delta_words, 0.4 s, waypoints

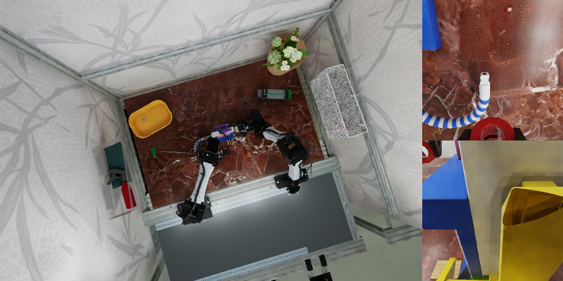R 114 1326 117, -93 24 -27, -27 0 96, 41. L -11 1263 -36, 1 100 -3, 31 -4 -95, 33. Camera 1378, 0 100 5, 100 0 0

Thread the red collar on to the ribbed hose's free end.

R right 0 tipaway 0 close 11 L right 45 down 41 away 23 tipaway 2 cw 1 tipright 2 close 10
